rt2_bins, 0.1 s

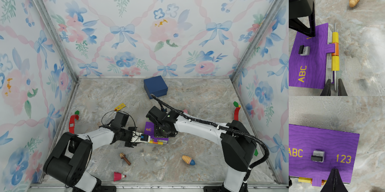R 272 -22 69, 27 2 -96, -1 -100 -3, 0. L 242 79 50, 8 -75 -66, -94 17 -31, 13. Camera -119 70 881, 62 0 -78, 0 -100 0

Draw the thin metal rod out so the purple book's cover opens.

0 128 128 128 128 128 128 255 128 128 128 128 128 129 221
